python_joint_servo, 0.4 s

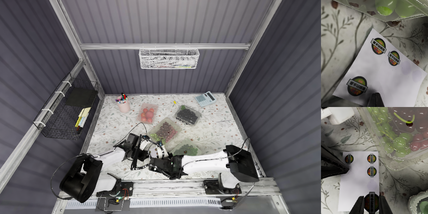R joints 81 95 59 -28 37 53, 155 42 86, 63 24 -74, 34 -94 -1, 19. L joints -25 76 23 -12 32 -2, 184 121 15, 11 -64 -76, -53 -69 50, 0. Camera -118 47 879, 64 -1 -77, -2 -100 0
right.servo_j([1.411, 1.667, 1.025, -0.493, 0.639, 0.924])
right.gripper.move(0.019)
left.servo_j([-0.437, 1.321, 0.402, -0.209, 0.562, -0.038])
left.gripper.move(0.000)

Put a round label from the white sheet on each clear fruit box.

right.servo_j([1.139, 1.612, 1.206, -0.621, 0.534, 0.685])
right.gripper.move(0.007)
left.servo_j([-0.437, 1.326, 0.401, -0.228, 0.554, -0.034])
